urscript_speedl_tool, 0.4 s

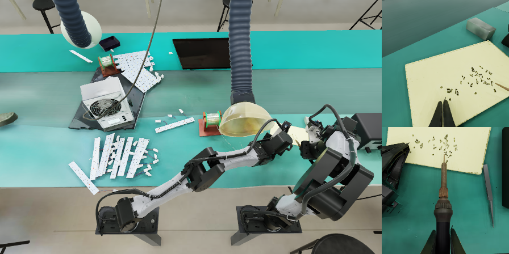R 451 764 385, 2 95 32, 100 0 -8, 15. L 392 826 503, 55 45 70, 79 0 -61, 0. Camera 842, -1 83 56, 100 1 0

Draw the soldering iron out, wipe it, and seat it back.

speedl(in_tool([0.120, 0.030, 0.051, 0.03, -0.03, 0.02]), a=5) # right
rq_move(255) # right
speedl(in_tool([0.000, 0.000, 0.000, 0.00, 0.00, 0.00]), a=5) # left
rq_move(255) # left
